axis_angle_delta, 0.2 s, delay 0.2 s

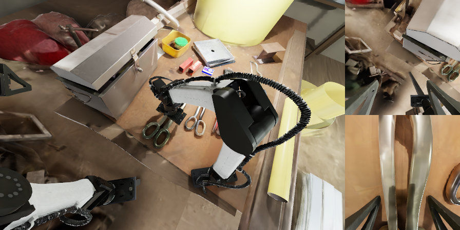R 306 -72 15, 12 -14 -98, -68 -74 2, 93. L 281 387 304, 46 -2 -89, -2 -100 1, 94. Camera 34 15 574, 44 -15 -89, -13 -99 10

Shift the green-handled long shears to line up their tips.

right position: -0.1 0.5 -0.2; rotation: 0.89 -0.31 -0.33 2.0; gripper: 5.3
left position: 0.0 0.0 0.0
